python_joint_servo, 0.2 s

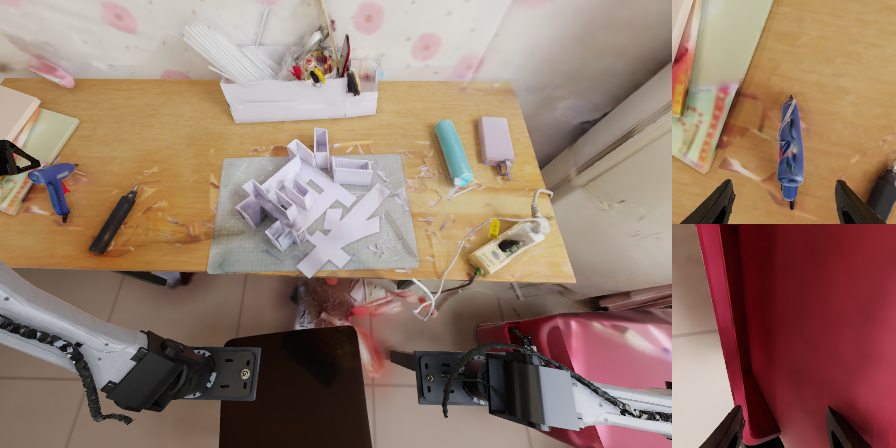R joints -98 186 70 56 -5 -102, -33 -595 372, 3 -50 -87, 8 -86 50, 60. L joints 54 133 123 -57 19 38, 365 654 853, 48 11 -87, 21 -98 -1, 73. Camera 56 -1 1291, 40 1 -92, 2 -100 -1
right.servo_j([-1.715, 3.248, 1.221, 0.972, -0.095, -1.775])
right.gripper.move(0.060)
left.servo_j([0.935, 2.313, 2.140, -0.992, 0.323, 0.657])
left.gripper.move(0.073)

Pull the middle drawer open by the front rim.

right.servo_j([-1.711, 3.261, 1.208, 0.898, -0.077, -1.759])
left.gripper.move(0.072)
